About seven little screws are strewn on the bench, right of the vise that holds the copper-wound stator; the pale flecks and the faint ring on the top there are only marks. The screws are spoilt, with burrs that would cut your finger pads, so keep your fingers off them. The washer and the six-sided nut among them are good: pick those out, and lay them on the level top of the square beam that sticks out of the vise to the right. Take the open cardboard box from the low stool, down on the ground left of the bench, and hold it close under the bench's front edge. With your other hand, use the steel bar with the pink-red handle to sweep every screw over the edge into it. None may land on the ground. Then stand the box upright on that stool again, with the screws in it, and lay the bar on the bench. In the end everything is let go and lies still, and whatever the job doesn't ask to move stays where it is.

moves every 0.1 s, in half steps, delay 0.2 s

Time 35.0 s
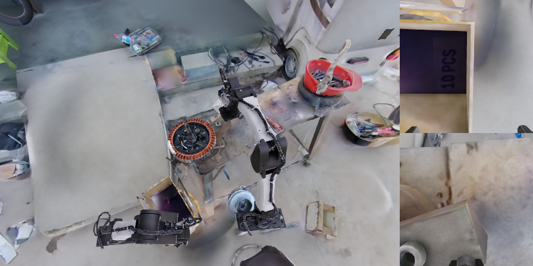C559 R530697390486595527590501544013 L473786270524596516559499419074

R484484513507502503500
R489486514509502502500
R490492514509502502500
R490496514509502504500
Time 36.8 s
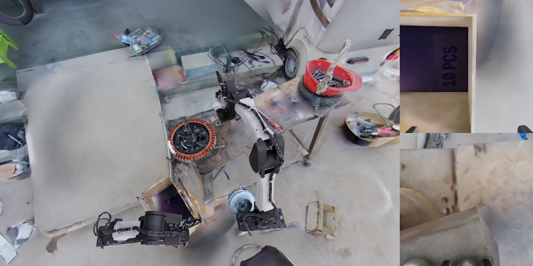C559 R527700390485595527590501544022 L469794269519597516557502418074

R504454499 L526566497505496485500
R507436495 L516586497508496486500
R507444493 L507562503508496490500
R534462477500512498500 L509554506506494491500
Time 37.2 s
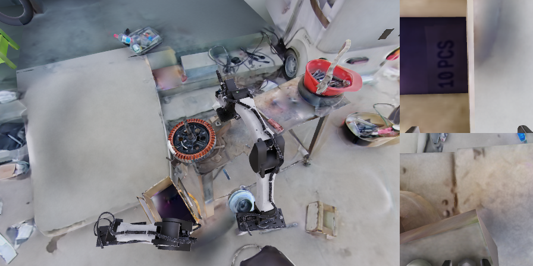C559 R527697391484594530590501544022 L470806266521596515556501417074

R564480461495522497500 L516552511506494491500
R586478451498528498500 L512568510504494491500
R601454452506532499500 L502556510505494495500
R605436461516534501500 L494538511506494497500
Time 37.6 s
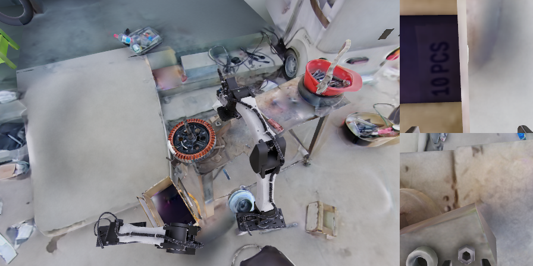C559 R531699387486596525592503539022 L472814266524596516556500417074

R598434471520534500500 L498524511505494495500
R568448481518524501500 L502518510505494495500
R568458483516524499500 L498520511506494497500
R573462478514526499500 L496522511506496497500
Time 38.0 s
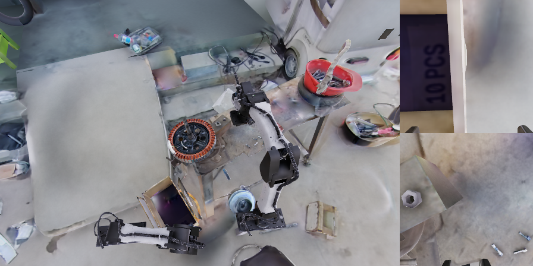C559 R545694380491595529597502524022 L471819266524596516556500417074

R592460468514530497500 L494524511506496499500
R575454477516524497500 L490520512506496499500
R573452478516524497500 L492514512506496499500
R574456473516526497500 L492512512506496499500
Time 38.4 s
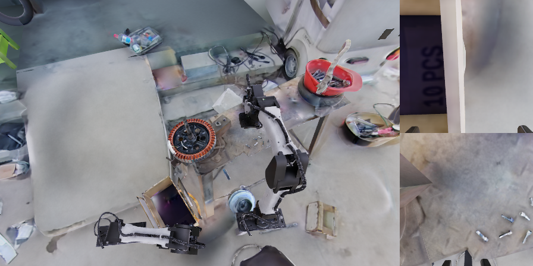C559 R556694376495595530599502512022 L472820266525596516556499417074

R589462465514530497500 L494510511506496499500
R572460472514524497500 L494510511506496499500
R570458474514524497500 L492510512506496499500
R572460472513524495500 L494510509504496499500
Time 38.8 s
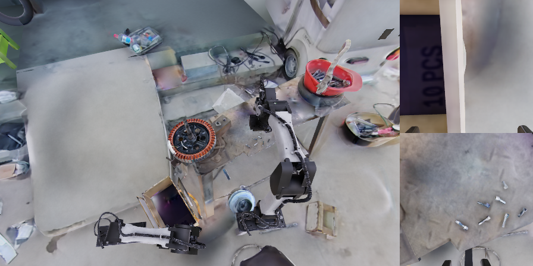C559 R567693372499595532600502499022 L472821266525595517556500417074

R583464466511526496500 L497506507
R572464470513522495500
R560462474513520495500
R548466476511516496500
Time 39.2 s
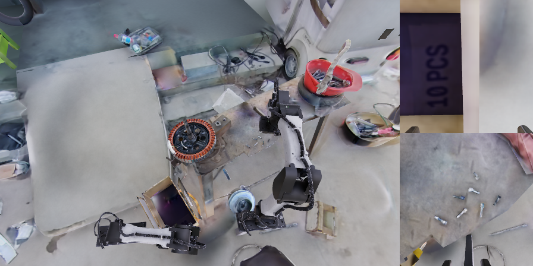C559 R577691368503594534599502487022 L471822267524595519557501418074

R549466478511516496500
R545468479511514496500
R537468481511512496500
R530466484511510496500
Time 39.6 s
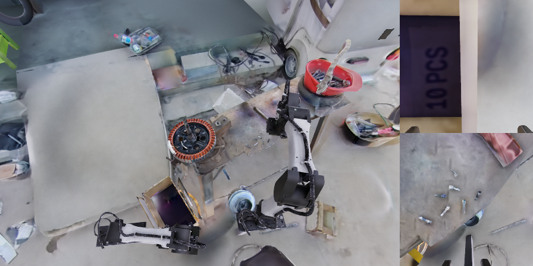C559 R583691365505594534598502480022 L471822267525595519558501418074

R526466487511508496500
R526466487511508496500
R526468485511508494500
R526468485511508494500
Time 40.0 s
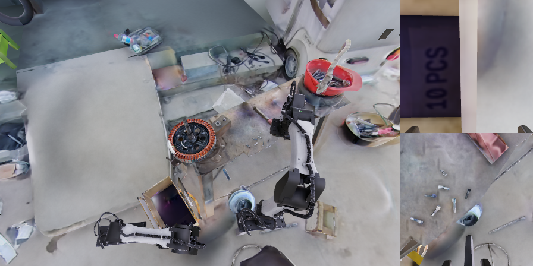C559 R587691364507594534597502476022 L471822267525595519558501418074

R520468488511506494500
R517468491509504494500 L498500498500500500460
R513468491509502494500 L498500498500500500460
R513468491509502494500 L498500498500500500460
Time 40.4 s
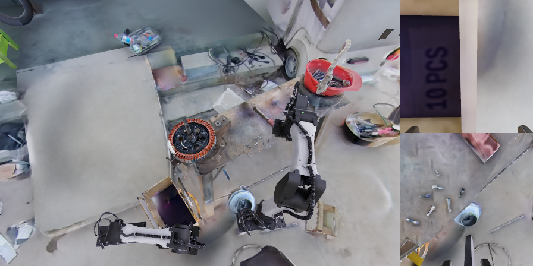C559 R588690363507594535596502474022 L471822267525595519558501418055

R513468491509502494500 L498500500500500500465
R511468492509502494500 L498500500500500500475
R509472494509502496500
R506478497507500497500
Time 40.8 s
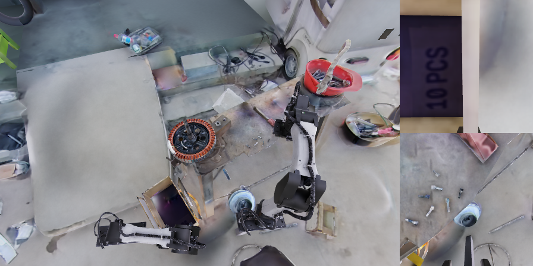C559 R589689362508593536596502473022 L471822267525595519558501418005

R504488499
R502496502
R503498504
R503498504
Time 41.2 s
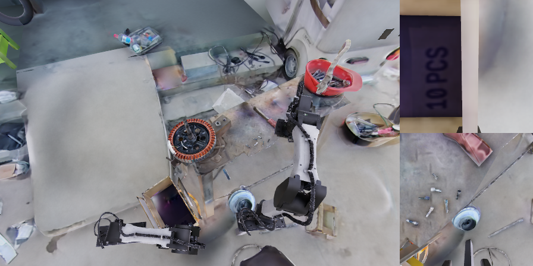C559 R590687362509592538596502473022 L471822267525595519558501418005

R501498504
R501498504
R501498504
R501498504
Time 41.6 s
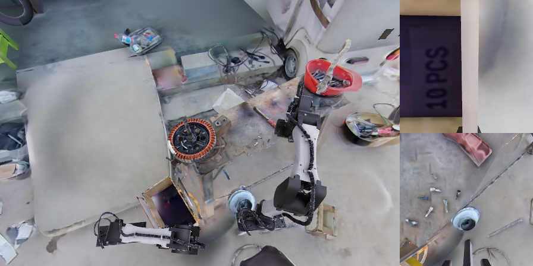C559 R590687362510592539596501473022 L471822267525595519558501418005

R501498504
R501498504
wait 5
R525506493498510500500 L498470500505500503496
R551508488498520502500 L498440500509500506496
R572512482496528503500 L496412503512500508496
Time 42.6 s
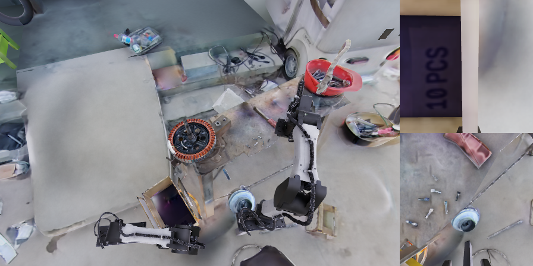C559 R590686362510592539596501472022 L471822267525595519558501419005

R555512487496522503500 L503416507514500508496
R553518490497524505500 L507416503522506510496
R559522489495528507500 L502422491526512517496
R572526484495534507500 L491416483529516523496
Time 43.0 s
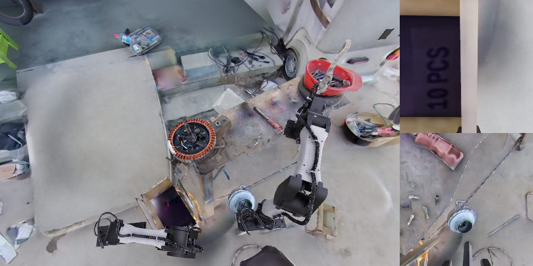C559 R600686359515591538592501462022 L473813264525595516559497419005

R576526481496534509500 L484414481531518525496
R572526480498534509500 L480420481533516524496
R571524478497534507500 L474426481534516528496
R546520487499524506500 L470444504533510524496
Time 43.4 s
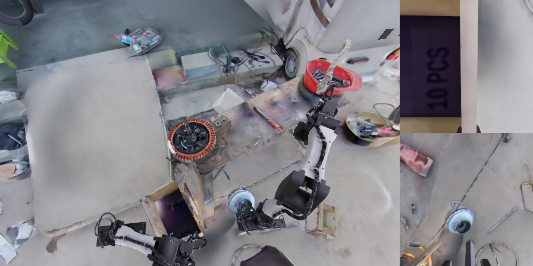C559 R613688355519592534584502446022 L478802251524596513550499413005

R548520483497524507500 L476442505535510522496
R553520478497526507500 L487438494534514518496
R568524471498532509500 L494428481534518518496
R550524476498526509500 L496434491531516512496
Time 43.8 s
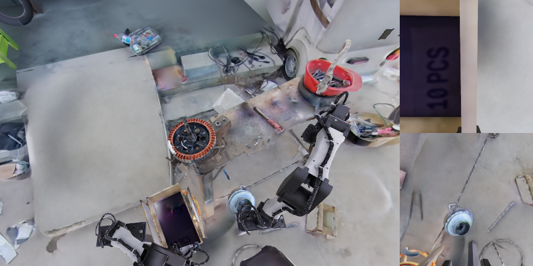C559 R621689352522592532577503437022 L476797244518597514544504410005

R546526475498526509500 L502432489529516511496
R549524470500528508500 L500430490531516510496
R562526462500532508500 L497426484531520514496
R549524470500526508500 L491434498531516512496
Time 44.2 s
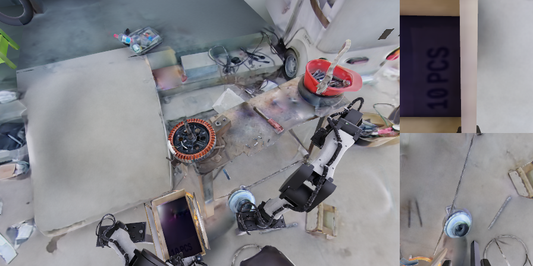C559 R631691347525593528567504426022 L480791233517598513536506407005

R545526471500526508500 L499426496530518508496
R547526467500526508500 L501418494530520508496
R558528454500532508500 L503408485532522508496
R544526465500526508500 L502416498530520506496
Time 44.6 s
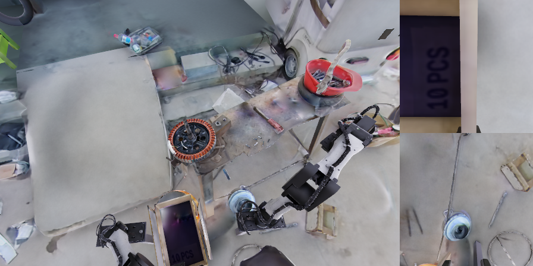C559 R640693340527593524556505417022 L481786224516598513529508405005

R540526464500526508500 L504406501531522504496
R541526459500526508500 L505398507535522503496
R553528445500532508500 L505386505539526503496
R543526457500526508500 L503398518537524503496
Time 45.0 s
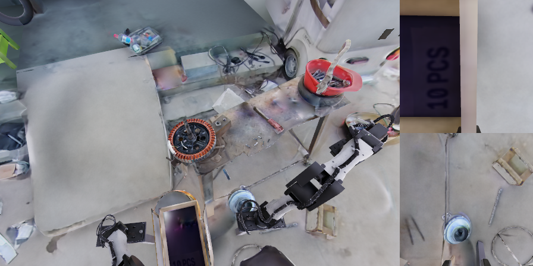C559 R648695333529593521544506411022 L483779216516598512522509403005

R538528456500526508500 L505386526538526499496
R538528452500528508500 L507376535542528498496
R545530438502532510500 L508362539548530497496
R537528450500526508500 L509376545546526495496
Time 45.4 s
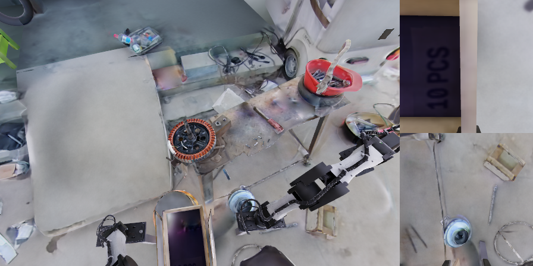C559 R655696325530594517532507405022 L485771210517598514515511402005

R533530451502526508500 L510372551546526493496
R531530449502526510500 L510366561548526493496
R537532436502532510500 L511354567551528492496
R527530450502526510500 L511370565549526492496
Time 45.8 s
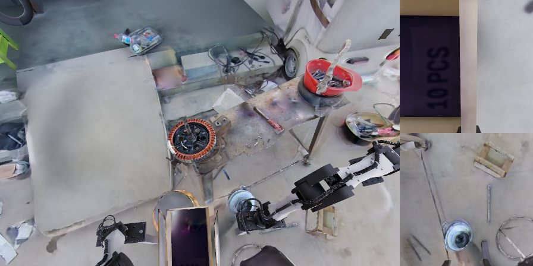C559 R662698316531594513518508402022 L487761209519596518508517402005

R513528473502516508500 L507390560545522491496
R513526471502516508500 L510386563547524491496
R521530451502524510500 L511368567549526491496
R516530458502520510500 L513372565547524489496
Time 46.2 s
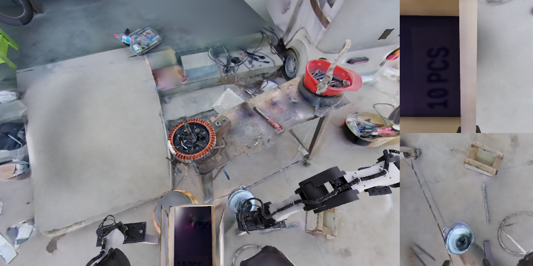C559 R666699307532594510508508401022 L488753210522595524502524403005

R520534447502524510500 L521354567548528485496
R510530468502518510500 L516372564546524485496
R514532455502522510500 L519362568550528484496
R518534437502528510500 L522350569552530484496
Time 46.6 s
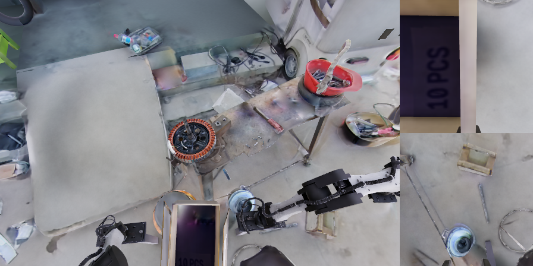C559 R669701299532595507497509400022 L490744212525593528497529404005

R513530451502522508500 L519362566550528484496
R514532444503524507500 L525348566552530482496
R506528470502516508500 L518370564548524483496
R504528481502512508500 L514384562544522485496
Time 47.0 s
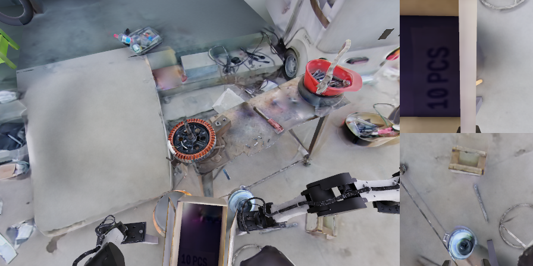C559 R672703290532595504486509401022 L492736213529590531490535407005

R505530464502518510500 L519370568545524481496
R509532441504524509500 L526348570549526480496
R508530447504522509500 L527352568544524477496
R502530469502514510500 L527364564543520478496
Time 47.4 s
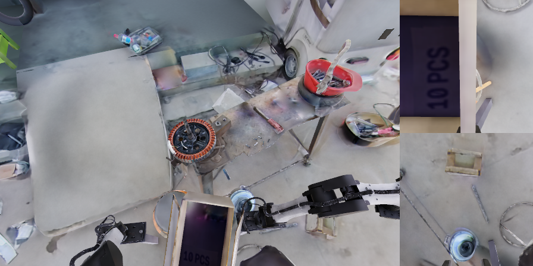C559 R674704286531595503481509402022 L492732214530589533485539409005

R505530471504516509500 L526360570546522477496
R504528477503514507500 L522372569545518479496
R506532456504520509500 L530354580546520477496
R501532463504516509500 L529360576542516476496
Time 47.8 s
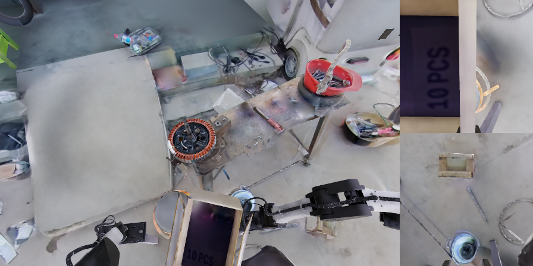C559 R675705278531595501472510404022 L494725215535587534480543412005

R500530478504512509500 L527370574540512476496
R502532469504516509500 L530358582542514474496
R502528477503514507500 L525370577540512476496
R501528482504512509500 L524376573538512476496
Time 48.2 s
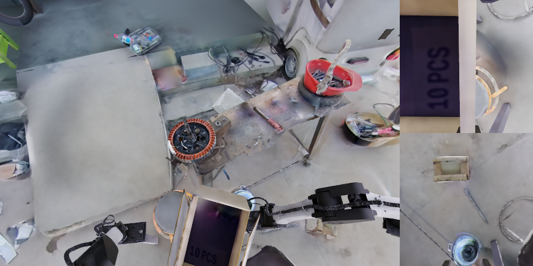C559 R677706272531595499465510407022 L496720217537586536476546414005

R499532465504516509500 L532356579540512474496
R499530476504514509500 L527364574540512474496
R496530480504512509500 L526370570537510472496
R494528491504508509500 L519378568537508472496
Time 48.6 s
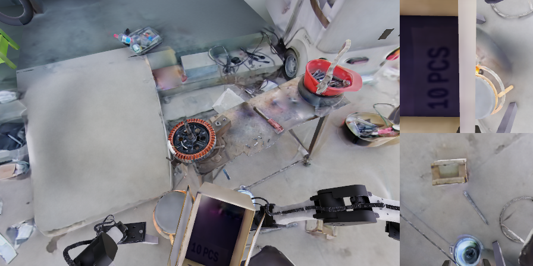C559 R678707267530595498460510409022 L497716220538585536473548416005

R496526499504506509500 L526364581537508472496
R496526501504504509500 L527368578537508472496
R494526501504504509500 L527370574535506471496
R492526502502504510500 L528354584537508470496
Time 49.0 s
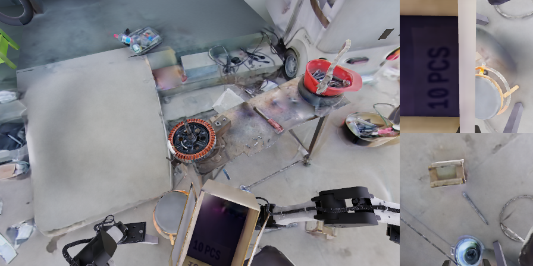C559 R678707265530595497458511410022 L499713222539585537471549418005

R492526502502504510500 L525364579535508471496
R492526502504504509500 L525368575535506471496
R492522502502504508500 L528356584537506470496
R492516502501504506500 L525362577537506470496
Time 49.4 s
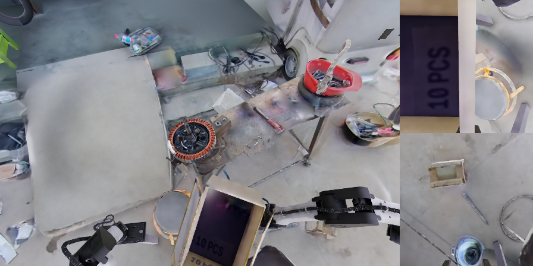C559 R678708265530595497458511410022 L500709225540584537470550419005

R492508502 L524370571535506471496
R492506502 L517376568535504469496
R492506502 L524360581535504469496
R492506502 L526362581533504469496
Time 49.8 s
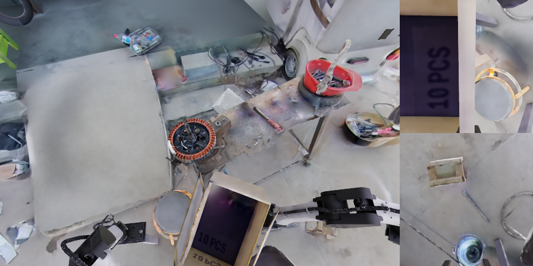C559 R678710265528596497456511411022 L502706227540583538468552421005

R492506502 L523364577532502467495
R492506502 L517372566532502467495
R492506502 L523360575534504467495
R492506502 L522364573532502467495
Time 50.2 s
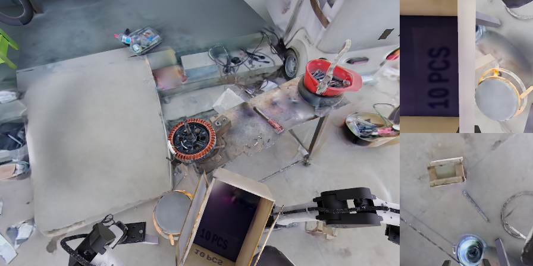C559 R678710265528596497456511411022 L503703230541583539467553422005

R494504501 L522366571532502465495
L516372564530500466495
L523356579532502465495
L523360577532500465495
